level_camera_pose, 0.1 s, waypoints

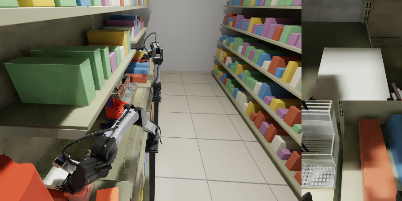R -98 510 1716, -83 55 8, 7 -4 100, 93. L -339 583 388, -90 42 9, 9 -3 100, 69. Camera 804, 0 51 86, 100 0 0
R476627679417555508507496600093 L415646347410542509509497600069

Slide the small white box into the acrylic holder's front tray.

R471635659412548494485484598093 L435643350411544507508499600064
